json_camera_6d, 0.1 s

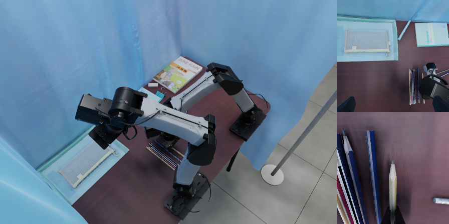R 8 151 1116, 3 60 80, 65 -62 44, 6. L -181 51 802, -29 18 94, 66 -68 33, 94. Camera 1005, -1 -60 -80
{"right": {"position": [0.008, 0.151, 1.116], "rotation": [-0.756, -0.508, 0.414, 0.654, -0.618, 0.437], "gripper": 0.006}, "left": {"position": [-0.181, 0.051, 0.802], "rotation": [-0.696, -0.713, -0.080, 0.657, -0.678, 0.328], "gripper": 0.094}}

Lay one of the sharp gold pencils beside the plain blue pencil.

{"right": {"position": [0.003, 0.162, 1.120], "rotation": [-0.746, -0.521, 0.415, 0.666, -0.598, 0.446], "gripper": 0.000}, "left": {"position": [-0.181, 0.051, 0.802], "rotation": [-0.696, -0.713, -0.080, 0.657, -0.678, 0.329], "gripper": 0.095}}
